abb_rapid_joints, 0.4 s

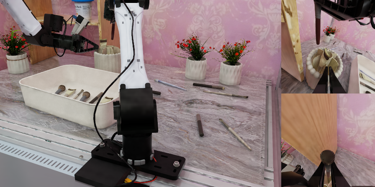R joints 31 124 105 3 -7 7, 551 50 249, 75 60 -29, 58 -80 -16, 14. L joints -8 119 61 42 55 -4, 468 95 132, 42 -90 -16, -84 -44 30, 4. Camera -438 -509 378, 84 38 -39, 41 -91 0
T_ROB_R: MoveAbsJ [31.1,124.2,105.3,3.2,-7.2,7.3], vmax, fine, tool0;
T_ROB_R: g_MoveTo 14.1;
T_ROB_L: MoveAbsJ [-8.3,119.3,61.5,41.9,55.4,-3.6], vmax, fine, tool0;
T_ROB_L: g_MoveTo 4.3;

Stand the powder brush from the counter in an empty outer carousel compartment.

T_ROB_R: MoveAbsJ [31.3,126.2,95.1,15.6,-7.3,7.5], vmax, fine, tool0;
T_ROB_R: g_MoveTo 0.0;
T_ROB_L: MoveAbsJ [-8.2,120.1,61.4,39.0,55.3,-3.1], vmax, fine, tool0;
T_ROB_L: g_MoveTo 4.8;
